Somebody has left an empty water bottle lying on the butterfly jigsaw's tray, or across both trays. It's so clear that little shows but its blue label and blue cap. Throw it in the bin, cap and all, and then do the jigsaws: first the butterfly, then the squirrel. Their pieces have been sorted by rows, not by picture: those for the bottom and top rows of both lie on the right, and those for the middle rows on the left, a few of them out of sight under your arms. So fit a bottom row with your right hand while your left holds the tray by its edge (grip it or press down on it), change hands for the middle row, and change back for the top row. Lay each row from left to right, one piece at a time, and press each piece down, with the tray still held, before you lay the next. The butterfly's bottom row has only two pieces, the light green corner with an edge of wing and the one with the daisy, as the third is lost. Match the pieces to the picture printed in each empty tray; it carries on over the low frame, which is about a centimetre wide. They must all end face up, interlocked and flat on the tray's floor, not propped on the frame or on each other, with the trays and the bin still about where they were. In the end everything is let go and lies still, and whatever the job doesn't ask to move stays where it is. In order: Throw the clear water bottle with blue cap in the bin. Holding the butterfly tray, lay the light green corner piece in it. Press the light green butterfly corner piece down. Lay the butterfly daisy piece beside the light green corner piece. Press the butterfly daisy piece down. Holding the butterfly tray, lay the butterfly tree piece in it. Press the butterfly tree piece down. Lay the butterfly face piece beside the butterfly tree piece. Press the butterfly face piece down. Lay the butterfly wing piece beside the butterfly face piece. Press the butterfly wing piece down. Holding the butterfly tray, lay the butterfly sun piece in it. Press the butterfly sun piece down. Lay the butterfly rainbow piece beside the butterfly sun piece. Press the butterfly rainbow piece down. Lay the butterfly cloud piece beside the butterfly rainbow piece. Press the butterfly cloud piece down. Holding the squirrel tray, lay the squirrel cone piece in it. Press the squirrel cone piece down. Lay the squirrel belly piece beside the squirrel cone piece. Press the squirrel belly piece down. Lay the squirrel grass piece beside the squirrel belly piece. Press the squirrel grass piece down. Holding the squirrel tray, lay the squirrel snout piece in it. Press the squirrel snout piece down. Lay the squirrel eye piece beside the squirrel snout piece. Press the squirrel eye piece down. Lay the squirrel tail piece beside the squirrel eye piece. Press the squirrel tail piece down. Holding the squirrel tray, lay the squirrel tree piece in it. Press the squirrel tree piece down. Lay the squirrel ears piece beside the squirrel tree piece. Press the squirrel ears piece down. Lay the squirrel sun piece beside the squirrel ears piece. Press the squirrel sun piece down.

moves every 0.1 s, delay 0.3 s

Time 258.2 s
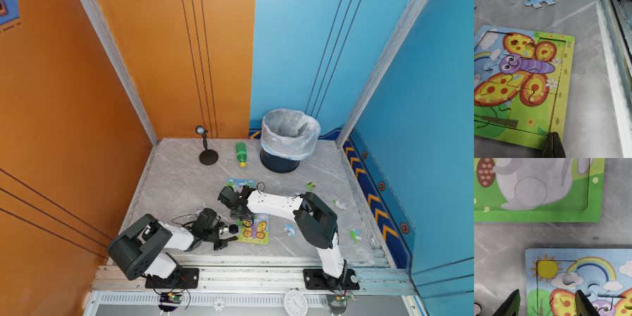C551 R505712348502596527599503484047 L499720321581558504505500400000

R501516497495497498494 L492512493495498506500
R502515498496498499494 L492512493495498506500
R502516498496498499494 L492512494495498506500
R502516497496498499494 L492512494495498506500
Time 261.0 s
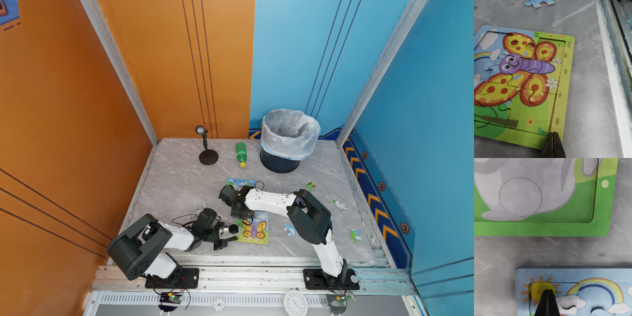C551 R506719349505597523599498486000 L499720321581558504505500400000

R504514497496500498500 L492512493495499506500
R504514497496500498500 L492512493495498506500
R505514497496500498500 L492512493495498506500
R501502500498500501500 L492512493495498506500
R497490502501500503500 L492512494495498506500
R493479505503500506500 L492512494495498506500
R490468508505500508500 L492512493495498506500
R489464508506500509500 L492512493495498506500
R488461509507500510500 L492512493495498506500
R497459510507500509500 L492512494495498506500
R505460512507500507500 L492512494495498506500
R520461515507500504500 L492512494495498506500
R533465517507499502500 L492512493495498506500
R531472514506499500500 L492512493495498506500
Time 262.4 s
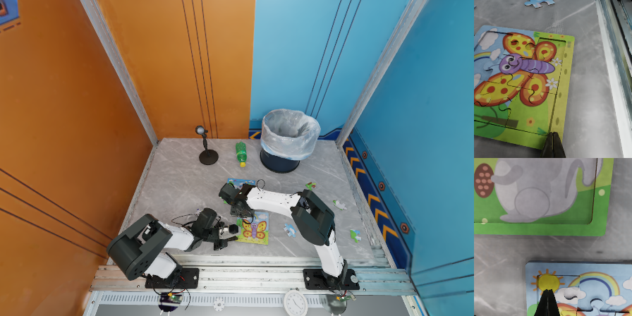C551 R505713350500596526599504486000 L499720321581558504505500400000

R533477515507498500540 L492512493495498506500
R534482515508498499540 L492512494495498506500
R537485515508498499538 L492512494495498506500
R537485519510498500515 L492512494495498506500
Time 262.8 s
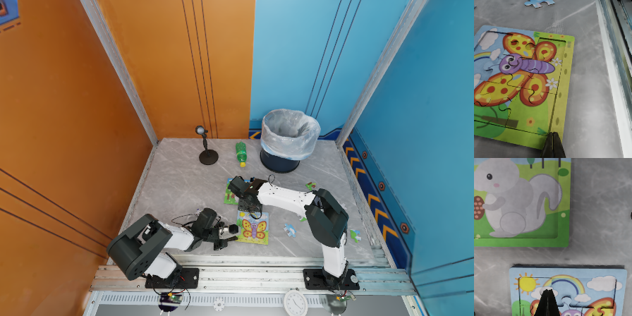C551 R515708354501596528599503485015 L499720321581558504505500400000

R535487522511498501508 L492512493495498506500
R532488520511498501500 L492512493495498506500
R531493522511498501500 L492512493495498506500
R529496522512497500500 L492512494495498506500
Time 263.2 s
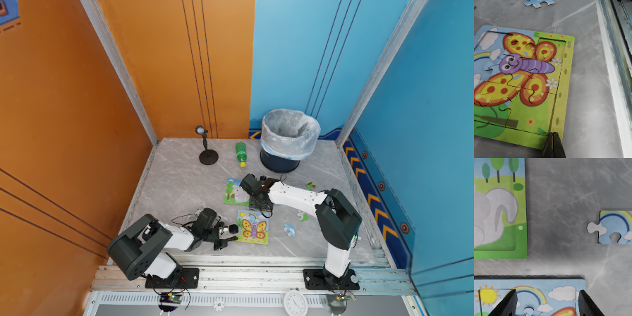C551 R529709356505595530599500485052 L499720321581558504505500400000

R528498521511497500500 L492512494495498506500
R516492518511497501500 L492512494495498506500
R511491518511497502500 L492512493495498506500
R508491517511498503500 L492512493495498506500
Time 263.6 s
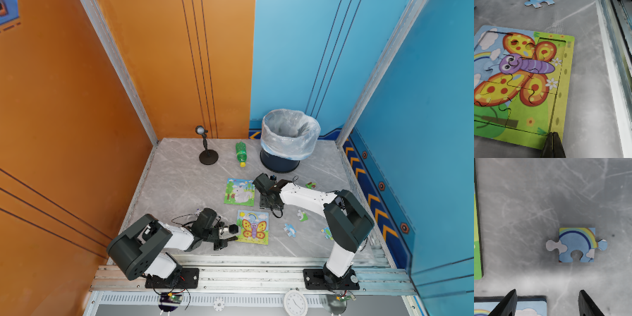C551 R541713359508594533599497485052 L499720321581558504505500400000

R511493516510499502500 L492512494495498506500
R510492515509499502500 L492512494495498506500
R504491514508499502500 L492512494495498506500
R500492512508499503500 L492512493495498506500
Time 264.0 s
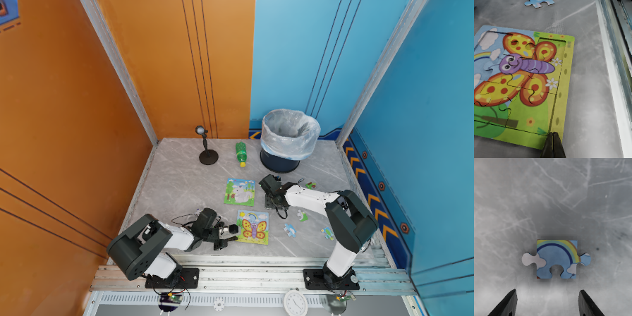C551 R545716360508593536599497487052 L499720321581558504505500400000

R498493511507499503500 L492512493495498506500
R498495509506499502500 L492512493495498506500
R498496509506500502500 L492512494495498506500
R499499508505500502500 L492512494495498506500
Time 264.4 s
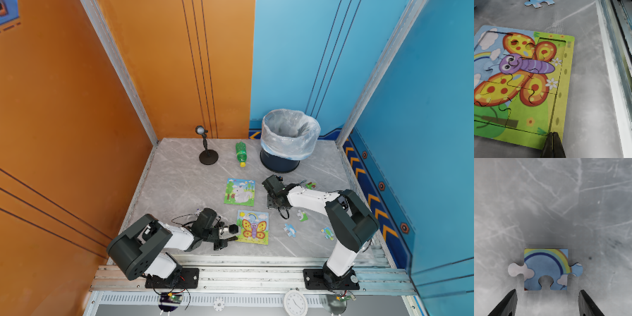C551 R547718362507592538599497487052 L499720321581558504505500400000

R500500506505500501500 L492512494495498506500
R500499506504500501500 L492512493495498506500
R500496507504500501500 L492512493495498506500
R499495507504500501500 L492512493495498506500
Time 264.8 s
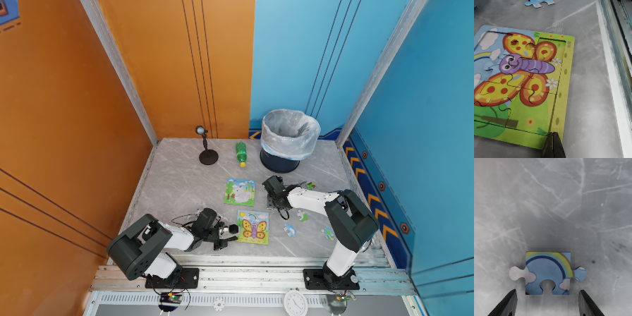C551 R546719362506592539599499488052 L499720321581558504505500400000

R499495507504500501500 L492512494495498506500
R500495506504500501500 L492512494495498506500
R500495505503500501500 L492512493495498506500
R501496504 L492512493495498506500
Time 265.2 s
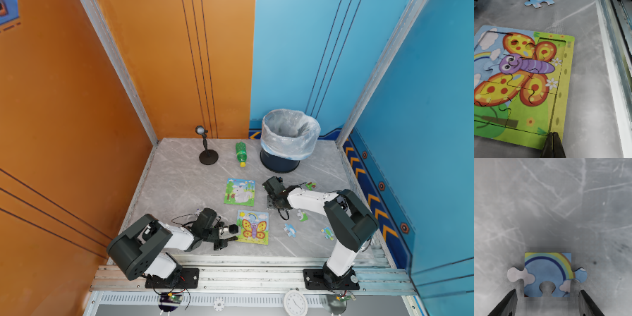C551 R546719362506591540599499488052 L499720321581558504505500400000

R500496503 L492512493495498506500
R500496502 L492512494495498506500
R499496501 L492512494495498506500
R500497500 L492512494495498506500
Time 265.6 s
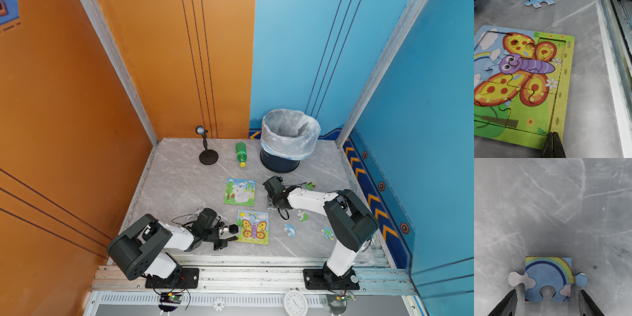C551 R547719364506591542599499488052 L499720321581558504505500400000

R500497500 L492512493495498506500
R500497500 L492512493495498506500
R499497500 L492512493495498506500
L492512494495498506500
L492512494495498506500
L492512494495498506500
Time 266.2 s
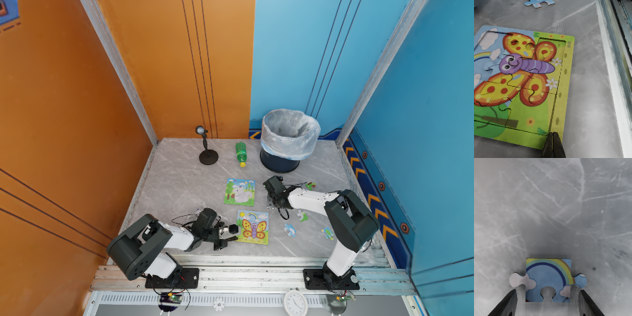C551 R546718364505590542599500488052 L499720321581558504505500400000

L492512493495498506500
R499502499 L492512493495498506500
R498504498 L492512494495498506500
R498506498 L492512494495498506500
R498507499 L492512494495498506500
R498507500 L492512493495498506500
R498507500 L492512493495498506500
R498508499 L492512493495498506500
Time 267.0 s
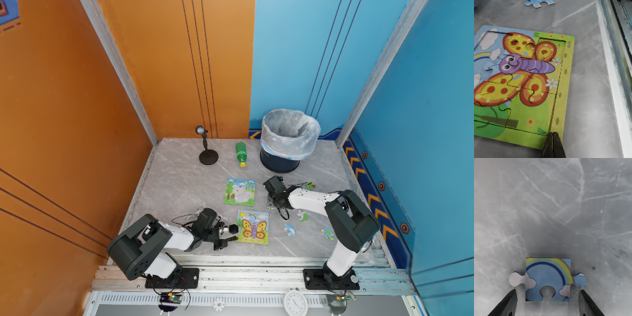C551 R547719363505590542599500488052 L499720321581558504505500400000

R498509499 L492512494495498506500
R499508499 L492512494495498506500
R499508499 L492512494495498506500
R499508498 L492512493495498506500
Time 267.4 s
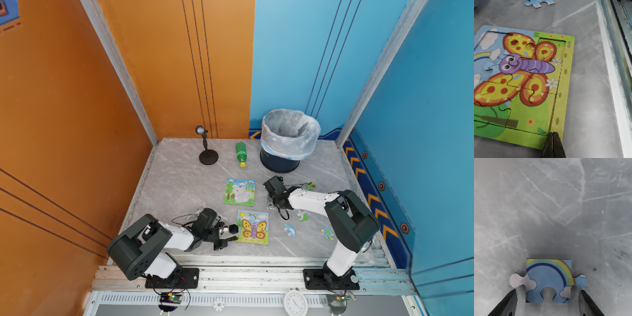C551 R546719364505590543599501488052 L499720321581558504505500400000

R499508498 L492512493495498506500
R500508499 L492512493495498506500
R500506499 L492512494495498506500
R499503499 L492512494495498506500
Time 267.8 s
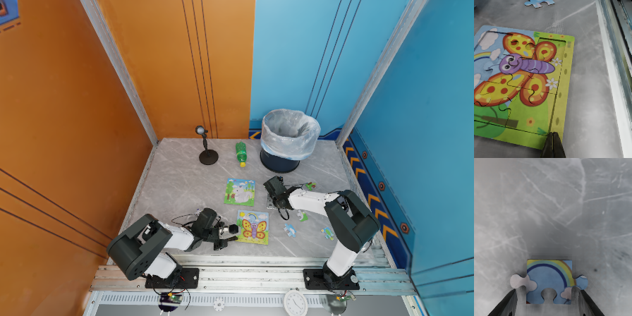C551 R546719364505590543599501488052 L499720321581558504505500400000

L492512494495498506500
L492512493495498506500
L492512493495498506500
L492512493495498506500
